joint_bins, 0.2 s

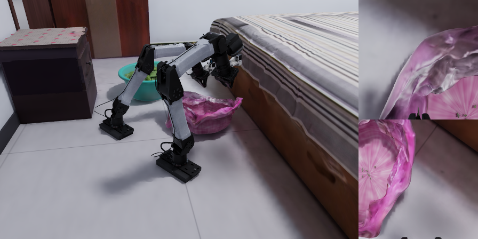R joints -13 76 98 -84 -7 -11, 272 -272 324, 48 1 -88, 0 -100 -1, 23. L joints -23 127 125 -65 1 -14, 478 20 175, 36 -17 -92, -19 -98 10, 7. Camera -697 -878 797, 63 59 -50, 68 -73 0

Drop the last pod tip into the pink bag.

128 128 128 128 128 128 64 116 120 115 132 127 118 11
